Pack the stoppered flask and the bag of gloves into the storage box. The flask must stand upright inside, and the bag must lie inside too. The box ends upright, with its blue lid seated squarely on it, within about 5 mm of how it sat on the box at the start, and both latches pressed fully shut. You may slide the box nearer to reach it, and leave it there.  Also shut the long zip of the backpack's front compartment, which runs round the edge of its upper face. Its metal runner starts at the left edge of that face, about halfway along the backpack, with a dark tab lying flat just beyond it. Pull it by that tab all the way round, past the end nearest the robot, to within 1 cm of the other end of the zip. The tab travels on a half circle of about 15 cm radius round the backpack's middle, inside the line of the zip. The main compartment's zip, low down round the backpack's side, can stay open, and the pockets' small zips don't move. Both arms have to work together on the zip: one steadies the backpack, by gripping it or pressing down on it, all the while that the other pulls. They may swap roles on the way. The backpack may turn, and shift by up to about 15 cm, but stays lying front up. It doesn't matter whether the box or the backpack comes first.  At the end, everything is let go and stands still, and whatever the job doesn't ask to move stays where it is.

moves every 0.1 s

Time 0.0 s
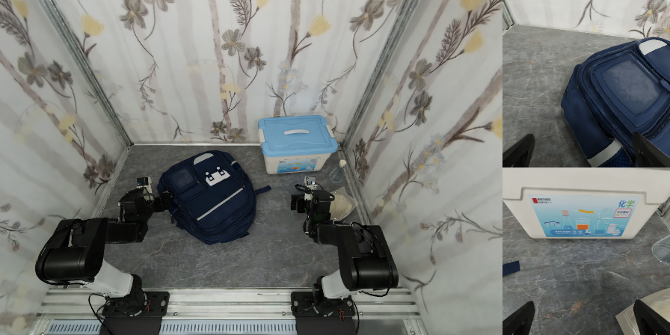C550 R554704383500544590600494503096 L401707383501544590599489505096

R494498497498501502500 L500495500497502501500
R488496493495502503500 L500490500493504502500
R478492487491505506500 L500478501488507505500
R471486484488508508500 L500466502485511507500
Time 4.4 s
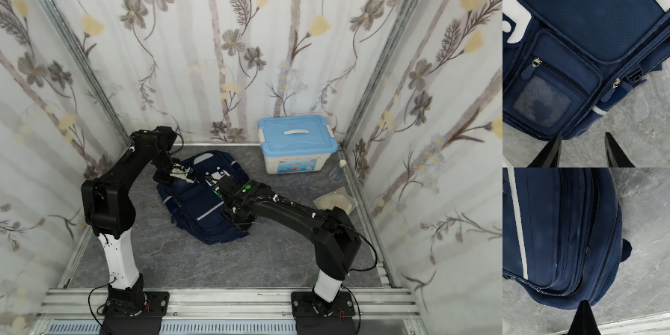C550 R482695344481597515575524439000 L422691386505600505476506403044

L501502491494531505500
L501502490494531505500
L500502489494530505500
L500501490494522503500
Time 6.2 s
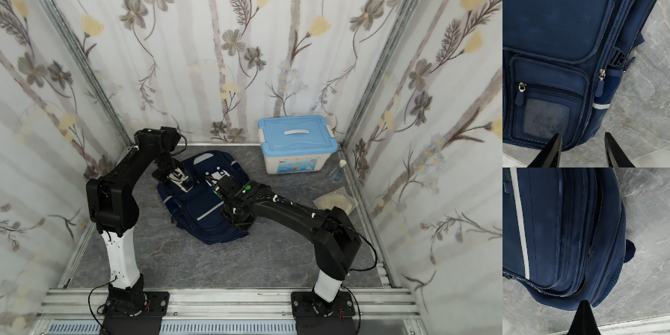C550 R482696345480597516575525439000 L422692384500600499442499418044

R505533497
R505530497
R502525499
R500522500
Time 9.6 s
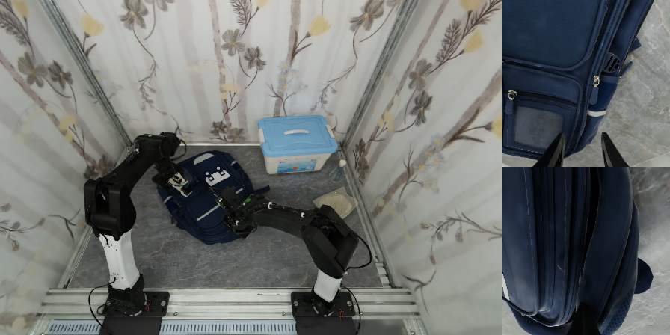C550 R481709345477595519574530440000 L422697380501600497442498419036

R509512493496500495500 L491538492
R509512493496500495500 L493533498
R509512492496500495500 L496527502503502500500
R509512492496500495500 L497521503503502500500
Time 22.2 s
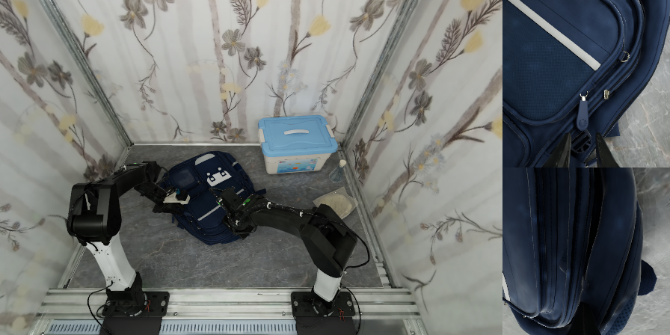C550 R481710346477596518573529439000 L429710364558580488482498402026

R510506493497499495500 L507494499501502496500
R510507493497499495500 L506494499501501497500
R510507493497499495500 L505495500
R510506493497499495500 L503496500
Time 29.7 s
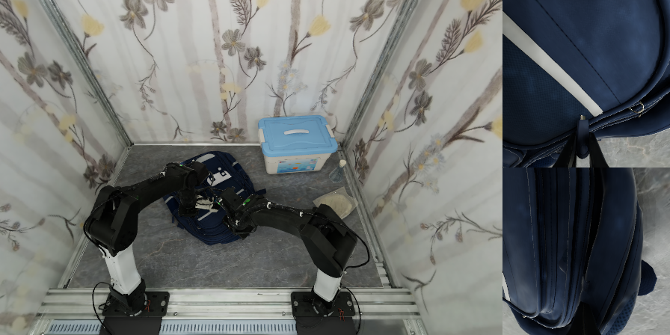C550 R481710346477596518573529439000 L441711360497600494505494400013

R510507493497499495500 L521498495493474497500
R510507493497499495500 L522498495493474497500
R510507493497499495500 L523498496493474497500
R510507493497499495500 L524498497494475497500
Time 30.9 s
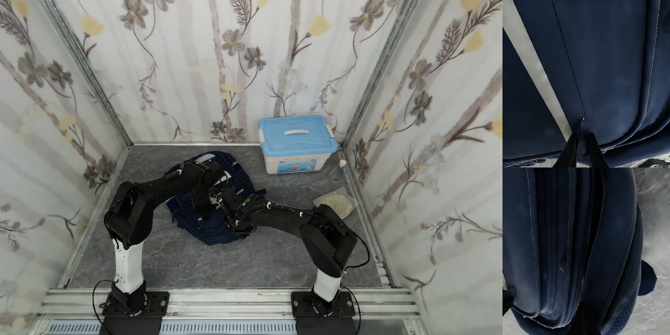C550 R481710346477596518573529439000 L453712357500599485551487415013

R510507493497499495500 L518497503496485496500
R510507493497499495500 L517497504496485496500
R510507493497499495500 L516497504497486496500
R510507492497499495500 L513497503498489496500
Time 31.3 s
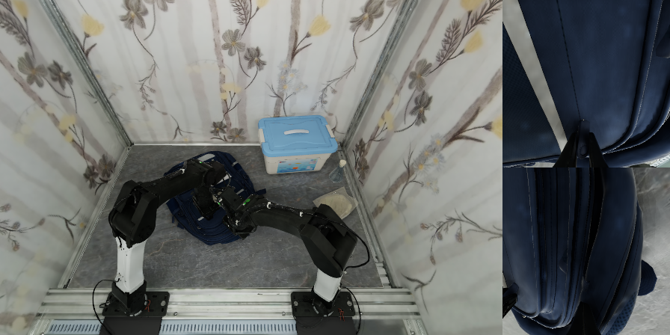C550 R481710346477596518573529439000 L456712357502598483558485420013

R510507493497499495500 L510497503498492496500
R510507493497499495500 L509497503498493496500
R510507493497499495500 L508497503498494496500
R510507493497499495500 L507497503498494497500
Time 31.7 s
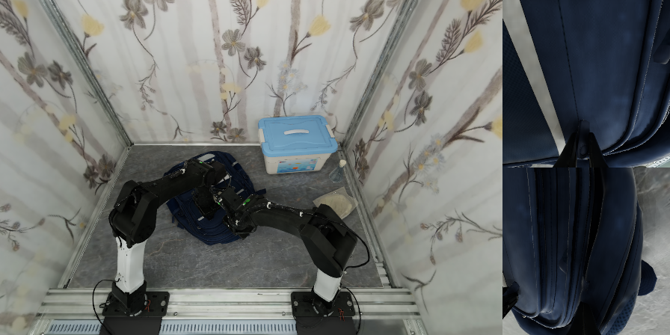C550 R481710346477596518573529439000 L457712357503598483560484421013

R510507493497499495500 L507497503498495497500
R510507493497499495500 L506497503499496497500
R510507493497499495500 L504497503500497497500
R510507493497499495500 L503498503
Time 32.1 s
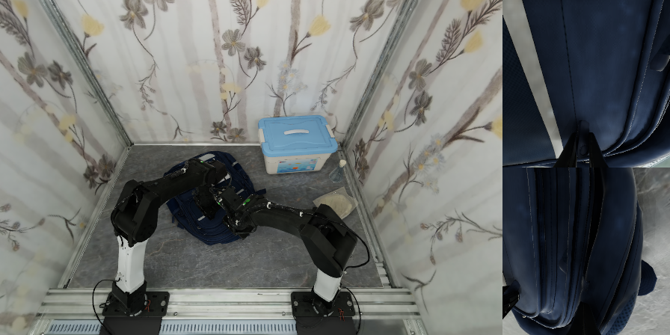C550 R481710346477596518573529439000 L458712357504598481562483424013

R510507493497499495500 L503498502
R510507493497499495500 L503498501
R510507493497499495500 L502498501
R510507493497499495500 L502498501
R510507493497499495500 L502498501
R510507493497499495500 L502498501
R510507493497499495500 L502498501
R510507493497499495500 L502498501
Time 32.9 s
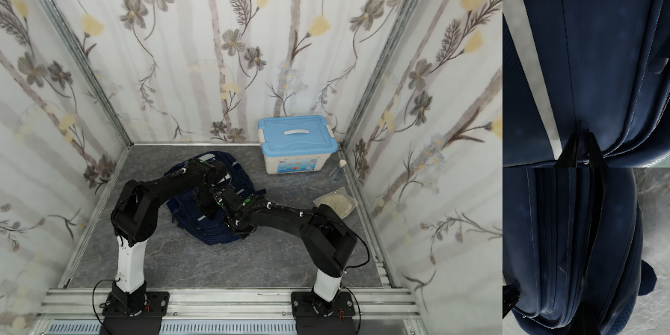C550 R481710346477596518573529439000 L458712357506598481563482425013

R510507493497499495500 L501498501
R510507493497499495500 L501498501
R510507493497499495500 L501498501
R510507493497499495500 L501498501
R510507492497499495500 L501498501
R510507493497499495500 L503498502500498500500
R510507493497499495500 L506498503500496499500
R510507492497499495500 L510498504499491499500
R510507493497499495500 L514498505498487499500
R510507493497499495500 L517498507499485500500
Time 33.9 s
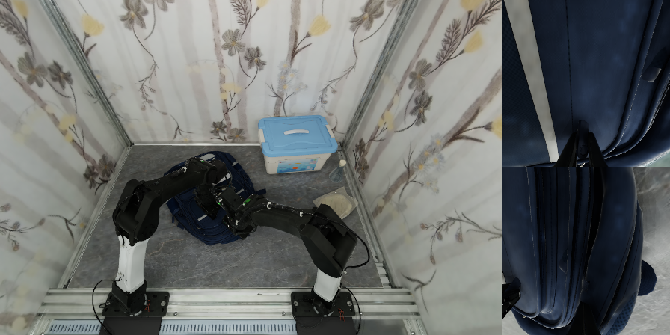C550 R481710346477596518573529439000 L460711358509597479568479430013

R510507493497499495500 L519499508500484500500
R510507493497499495500 L519499508500484501500
R510507493497499495500 L519499509501484501500
R510507492497499495500 L519499510501483501500
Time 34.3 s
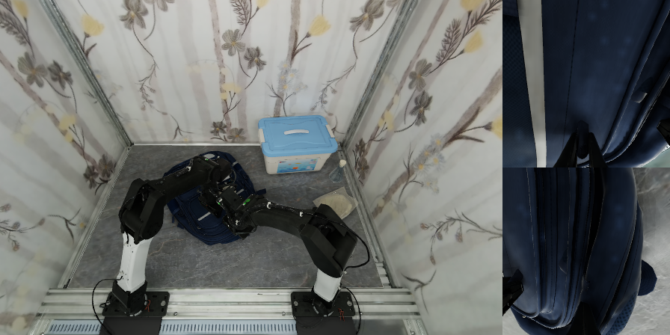C550 R481710346477596518573529439000 L464711359511597479576478439013

R510507492497499495500 L519500511502484501500
R510507493497499495500 L519500512502483501500
R510507493497499495500 L519500513502483501500
R510507492497499495500 L519500514502483501500
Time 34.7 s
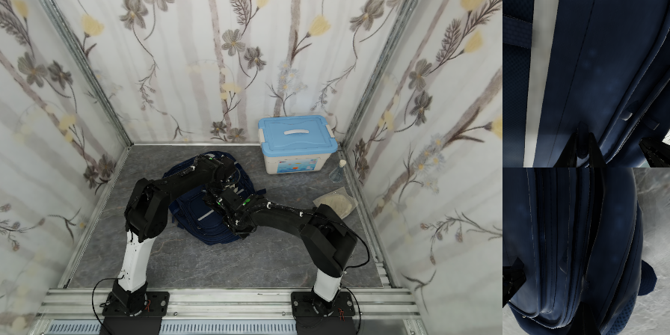C550 R481710346477596518573529439000 L470711361513597480585479452012

R510507492497499495500 L518500515502483501500
R510507493497499495500 L517500516503484501500
R510507493497499495500 L516500516503484501500
R510507492497499495500 L516500517503484501500
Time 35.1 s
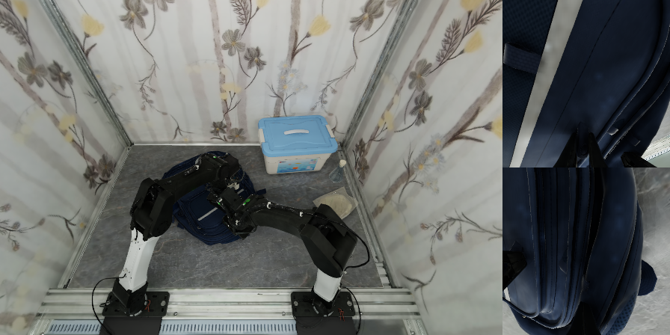C550 R481710346477596518573529439000 L474711364516597482591478464012

R510507492497499495500 L516500519503483501500
R510507492497499495500 L515500519503483501500
R510507493497499495500 L514501520504484502500
R510507493497499495500 L513501521504484502500
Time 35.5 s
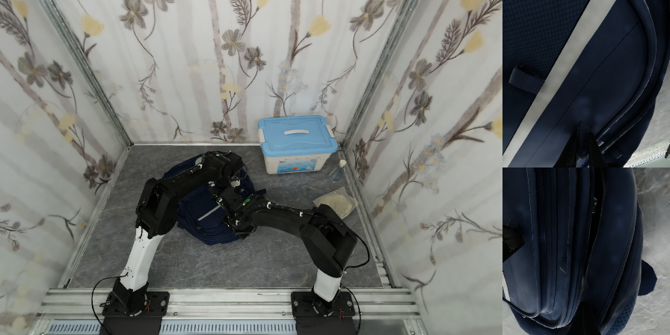C550 R481710346477596518573529439000 L479711367518597484595478478012

R510507493497499495500 L513501521504484502500
R510507492497499495500 L512501522504484502500
R510507492497499495500 L511501523504484502500
R510507492497499495500 L510501524505483502500
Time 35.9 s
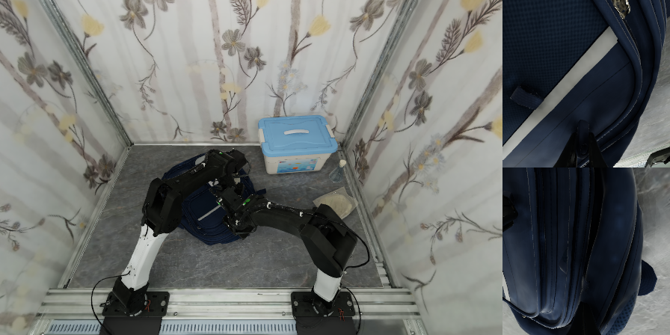C550 R481710346477596518573529439000 L482711371520597485597478491012

R510507493497499495500 L509501524505483503500
R510507493497499495500 L509501525506483502500
R510507492497499495500 L508501526506482502500
R510507492497499495500 L507501526506480501500
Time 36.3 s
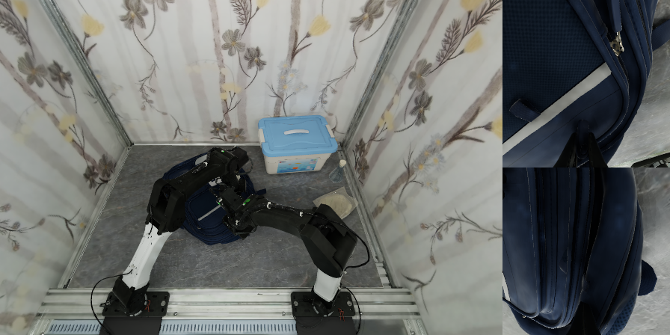C550 R481710346477596518573529439000 L485711375522597489597478505012

R510507492497499495500 L507501527507478500500
R510507493497499495500 L506501527507478500500
R510507493497499495500 L505502527507479500500
R510507492497499495500 L504502526507481500500
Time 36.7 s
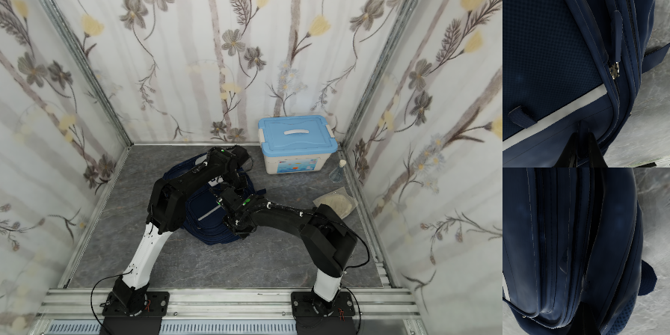C550 R481710346477596518573529439000 L487711378525597493595477519012

R510507492497499495500 L503502525507483500500
R510507493497499495500 L503502525507484500500
R510507492497499495500 L503503525507484500500
R510507493497499495500 L502503524507486500500
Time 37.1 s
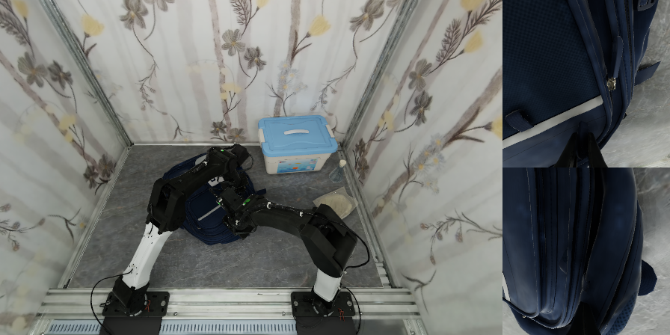C550 R481710346477596518573529439000 L488710381527596497591475532012

R510507492497499495500 L502503521507489501500
R510507492497499495500 L501504519507492502500
R510507493497499495500 L500504517507494502500
R510507493497499495500 L499504517507495502500
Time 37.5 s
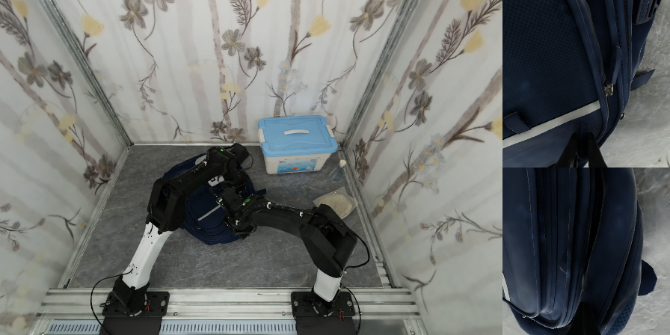C550 R481710346477596518573529439000 L489710382528596499589474537012

R510507492497499495500 L499504516507496502505
R510507493497499495500 L499504515507496502500
R510507493497499495500 L499504514506497502500
R510507493497499495500 L499504512505499502500
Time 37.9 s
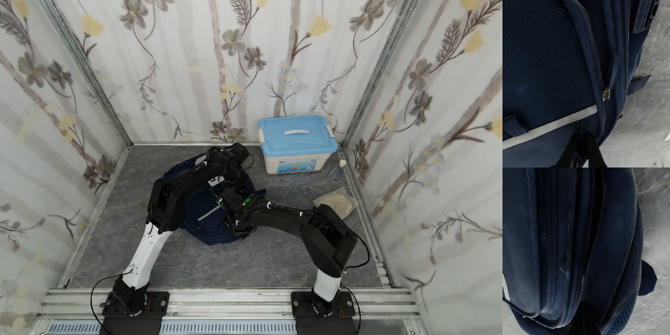C550 R481710346477596518573529439000 L489710383528596501588474540011

R510507493497499495500 L499504510505500502500
R510507492497499495500 L499503508504501502500
R510507492497499495500 L499503507504501502500
R510507492497499495500 L498503505503502502500
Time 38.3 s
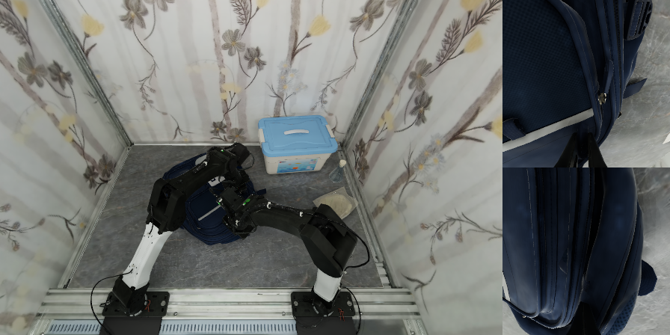C550 R481710346477596518573529439000 L489710384528596504588473540011

R510507492497499495500 L498503504502502502500
R510507492497499495500 L498503502
R510507492497499495500 L498503501
R510507492497499495500 L498503500
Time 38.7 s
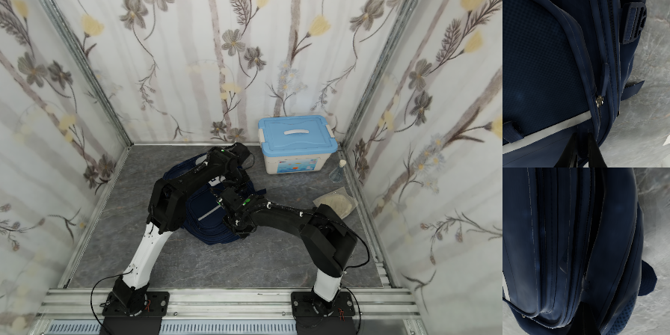C550 R481710346477596519573529439000 L490710385528596505588473539012

R510507492497499495500 L498503500
R510507492497499495500 L498503499
R510507492497499495500 L498503499
R510507492497499495500 L498503499
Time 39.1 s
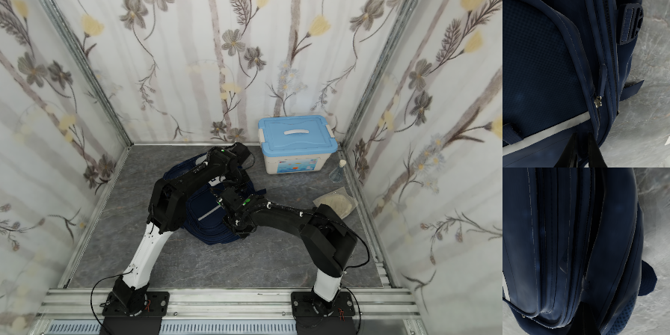C550 R481710346477596519573529439000 L490710386527596506588472538012

R510507492497499495500 L498503498
R510507492497499495500 L498503498
R510507492497499495500 L498503498
R510507492497499495500 L498503501499496500500
R510507492497499495500 L499503503499493499500
R510507492497499495500 L500503508500488498500
R510507492497499495500 L501503513500483497500
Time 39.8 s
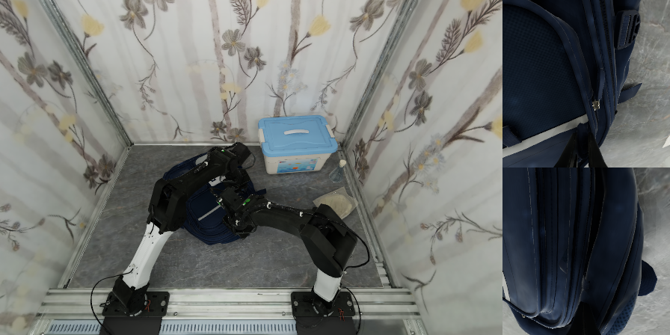C550 R481710346477596519573529439000 L490710387527596508587472540012

R510507492497499495500 L501503516499480495500
R510507492497499495500 L501502517498477494500
R510507492497499495500 L500502518497476493500
R510507492497499495500 L499502518497475492500
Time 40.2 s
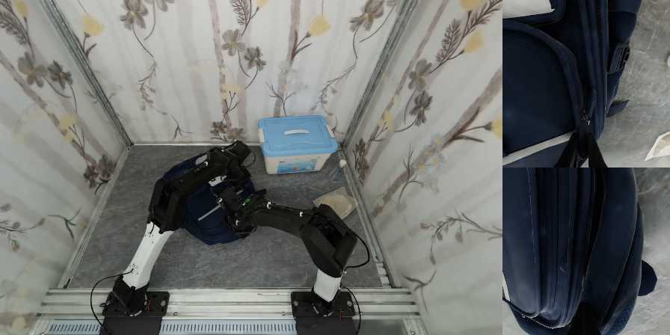C550 R481710346477596519573529439000 L491711392528595516580468551012

R510507492497499495500 L499502517496475492500
R510507492497499495500 L498502516496474491500
R510507492497499495500 L498502515495474491500
R510507492497499495500 L497502515494475491500
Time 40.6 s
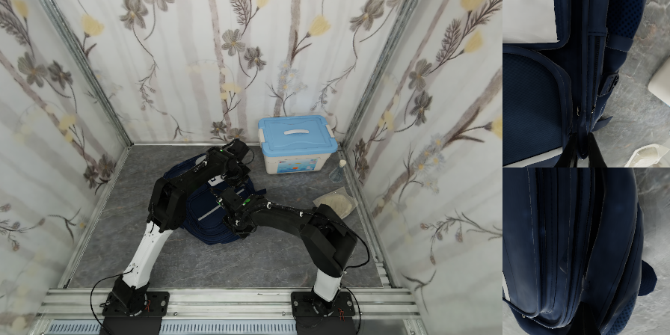C550 R481710346477596519573529439000 L491711397530593522569463562011

R510507492497499495500 L496502514494476491500
R510507492497499495500 L496502514494476490500
R510507492497499495500 L496502513494476490500
R510507492497499495500 L495502514494476490500
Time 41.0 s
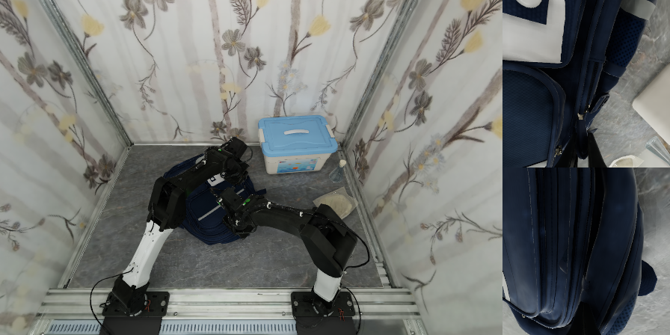C550 R481710346477596519573529439000 L490711403530591529553459574011

R510507492497499495500 L494503514494477490500
R510507492497499495500 L494503514495478490500
R510507492497499495500 L493502514495478490500
R510507492497499495500 L493503514495478490500
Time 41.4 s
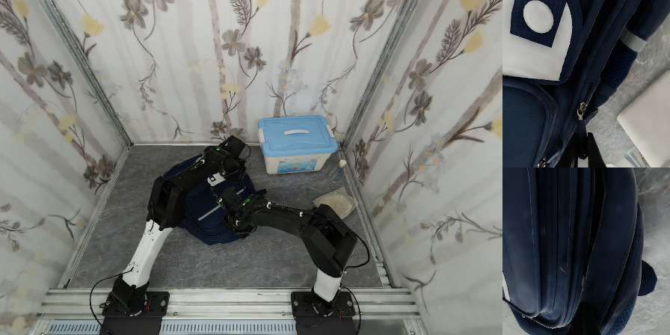C550 R481710346477596519573529439000 L489710408530589534538456582011

R510507492497499495500 L493503513495479490500
R510507492497499495500 L493503511495481490500
R510507492497499495500 L494503509495483491500
R510507492497499495500 L494503508496485491500
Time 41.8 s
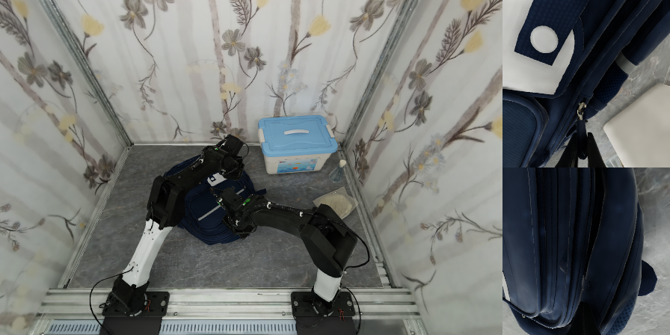C550 R481710346477596519573529439000 L487710412529588538524455586010

R510507492497499495500 L494503507496486492500
R510507492497499495500 L494503507496487492500
R510507492497499495500 L494503507496488493500
R510507492497499495500 L494503507496489493505
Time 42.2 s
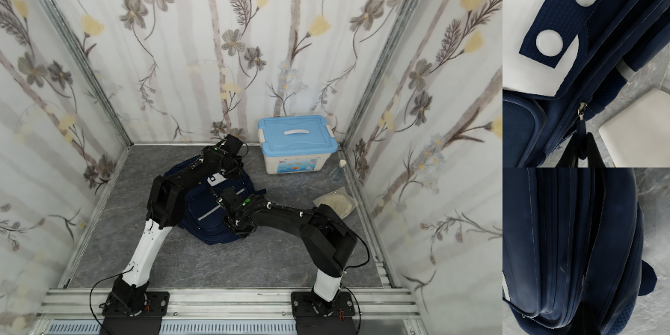C550 R481710346477596519573529439000 L487710413529588539519455587010

R510507492496499495500 L494503507497490494500
R510507492496499495500 L494503507497491494500
R510507492497499495500 L494503507497492494500
R509507491497499495500 L494503507497492495500
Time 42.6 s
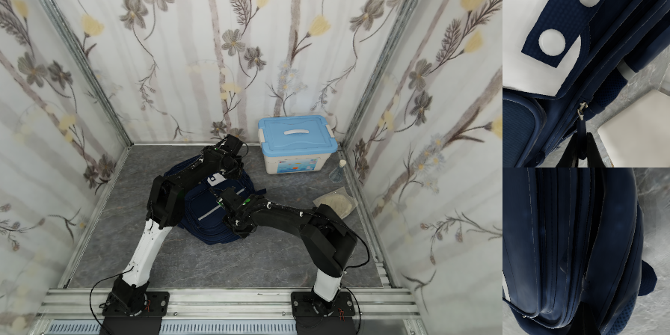C550 R481710346477596519573529439000 L487710413529587539518455588010

R510507492496499495500 L494503507497492495500
R510507492496499495500 L494503507497492495500
R509507491496499495500 L494503506497492495500
R509507491496499495500 L494503506497492495500
R509507491496499495500 L494503506497493495500
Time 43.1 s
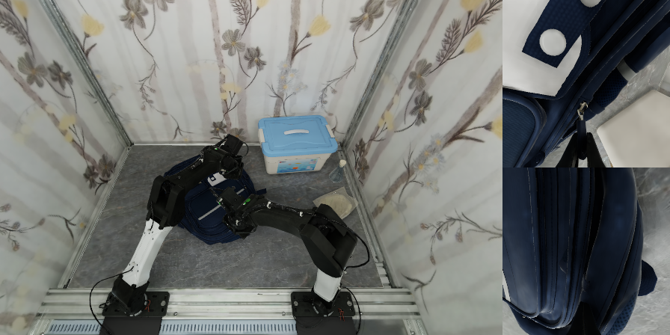C550 R481710346477596519573530438000 L487710413529587539517455588009

R509507491496499495500 L494503506497493495500
R509507491496499495500 L494503505497493495500
R509507491496499495500 L494503505498493496500
R509507490496499495500 L494503505498494496500
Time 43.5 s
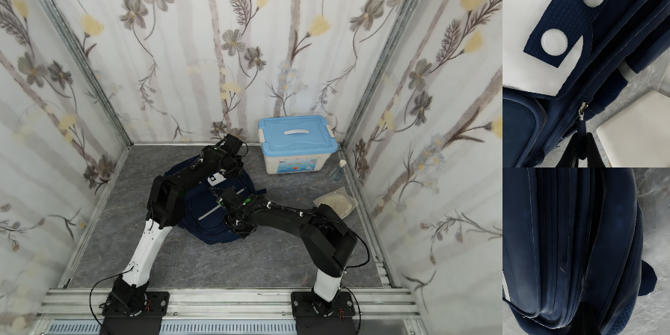C550 R481710346477596519573530438000 L487710413529587539516455588009

R509507490496499495500 L494503505498494496500
R509507490496499495500 L494503505498494496521
R509507490496499495500 L495503505498495497521
R509507490496499495500 L496504500497496498513
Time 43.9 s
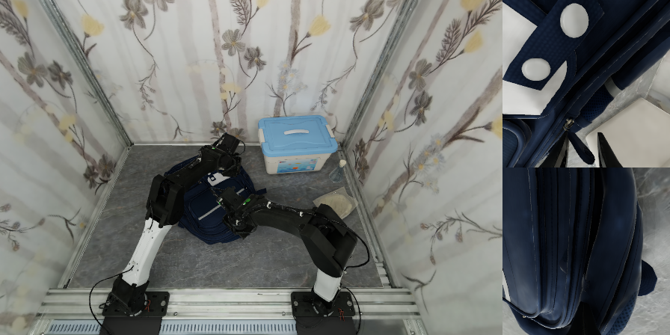C550 R481710346478595519573530438000 L484711418529585543510452587029

R509507490496499495500 L503502488495499499500
R509507490496499496500 L508499483495502499500
R509507490496499495500 L508499483495503499500
R509507490496499495500 L508499483495503500500
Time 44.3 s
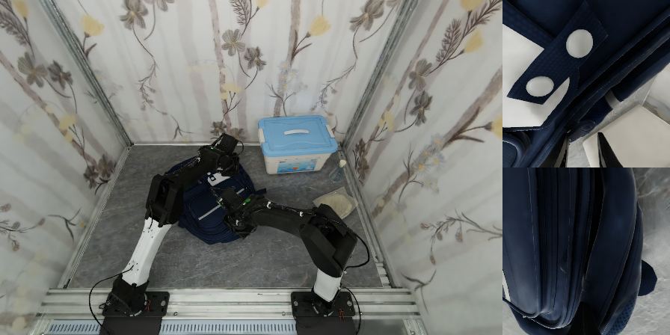C550 R481710346478595519573530438000 L482712419528586544506453588030

R509507490496499495500 L506498486496503500500
R509507490496499495500 L504494491497502500500
R509507490496499495500 L502494494
R509507490496499495500 L501493496
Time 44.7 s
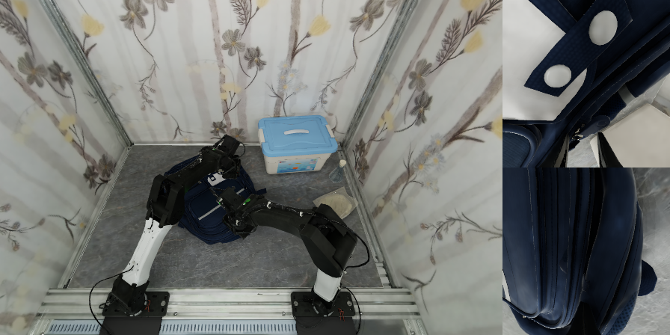C550 R481710346478595519573530438000 L484713416528587540508456590030

R509507490496499495500 L501492499
R509507490496499495500 L501493501
R509507490496499495500 L501493502
R509507490496499495500 L500494504
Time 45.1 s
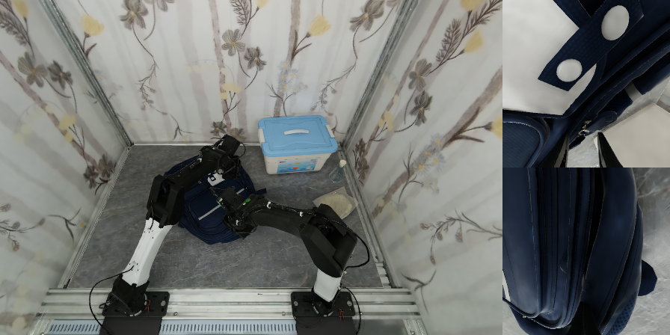C550 R481710346478595519573530438000 L484713414528588537509459591030

R509507490496499495500 L500494505503500499500
R509507490496499495500 L500494505503500499500
R509507490496499495500 L500494505503499499500
R509507490496499495500 L500494505503499499500
R509507490496499495500 L500495505
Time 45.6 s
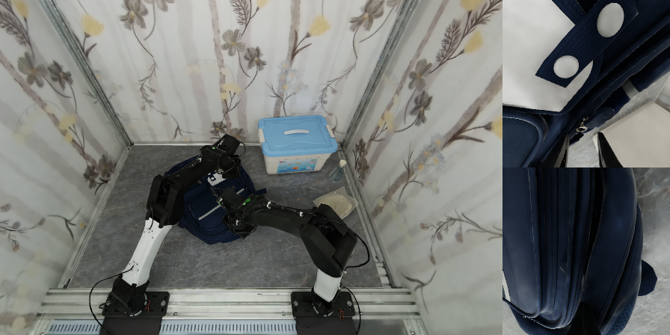C550 R481710346478595519573530438000 L484712415529588538509458590030

R509507490496499495500 L500498504
R509507490496499495500 L500501502
R509507490496499495500 L499503501
R509507490496499495500 L498503500
